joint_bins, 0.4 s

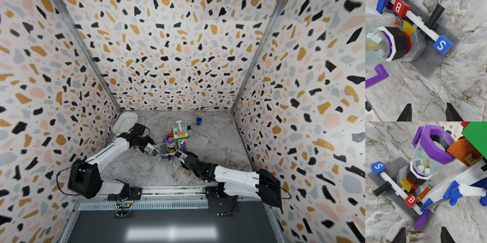R joints 66 59 28 -5 30 -12, 199 -66 147, 75 43 -50, 65 -60 46, 39. L joints -20 80 56 -44 19 110, 272 146 128, 24 -44 -86, -66 58 -48, 39. Camera -138 -48 898, 64 -2 -77, -1 -100 1

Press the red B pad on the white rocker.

done
